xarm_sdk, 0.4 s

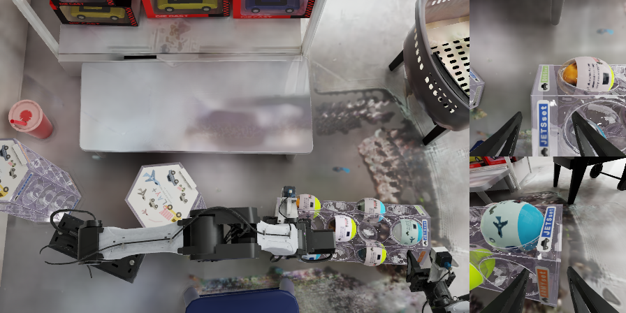R 302 -429 97, 74 45 -49, 46 -88 -11, 58. L 232 -67 131, 32 12 -94, 33 -95 -1, 74. Camera 49 -3 1544, 21 9 -97, 38 -92 0
right.set_servo_cartesian([301.8, -429.2, 96.5, -167.7, -59.9, 17.2])
right.set_gripper_position(522)
left.set_servo_cartesian([232.4, -67.2, 131.5, -179.2, -19.7, 18.8])
left.set_gripper_position(668)

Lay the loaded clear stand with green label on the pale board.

right.set_servo_cartesian([302.1, -430.2, 95.3, -168.2, -59.6, 17.6])
right.set_gripper_position(320)
left.set_servo_cartesian([234.0, -67.3, 129.9, -179.3, -19.7, 18.7])
left.set_gripper_position(463)
